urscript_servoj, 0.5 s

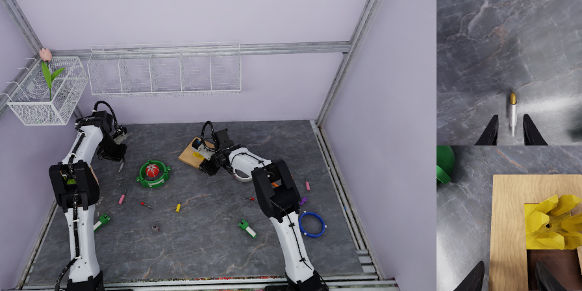R joints 25 133 99 -21 -21 -28, 492 -11 24, 34 54 -77, 85 -53 0, 57. L joints 5 144 133 -71 2 18, 517 348 37, 14 -2 -99, -21 -98 -1, 28. Camera -106 -60 888, 63 -1 -78, -2 -100 -1
servoj([0.4369, 2.3182, 1.7234, -0.3641, -0.3617, -0.4843]) # right
rq_move(100) # right
servoj([0.0889, 2.5143, 2.3284, -1.2378, 0.0353, 0.3160]) # left
rq_move(177) # left

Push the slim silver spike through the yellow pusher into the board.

servoj([0.0821, 2.5223, 2.2612, -1.1737, 0.0310, 0.3019]) # left
rq_move(176) # left
